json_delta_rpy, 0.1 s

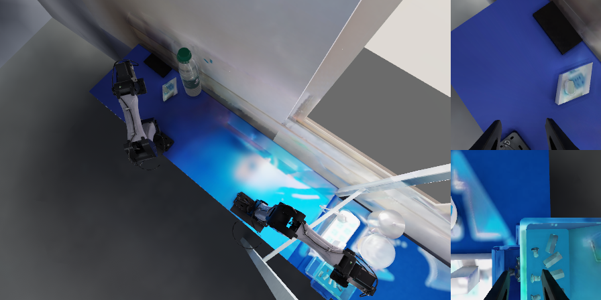R -12 -743 160, -14 -46 -88, -99 6 13, 36. L 113 461 182, 29 38 -88, 79 -62 -1, 49. Camera -108 -222 1348, 19 14 -97, 60 -80 0

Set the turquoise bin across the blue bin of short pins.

{"right": {"position": {"x": 0.8, "y": 2.1, "z": 15.0}, "rotation": {"roll": -0.3, "pitch": 0.1, "yaw": 0.0}, "grip": 0.54}, "left": {"grip": 0.54}}
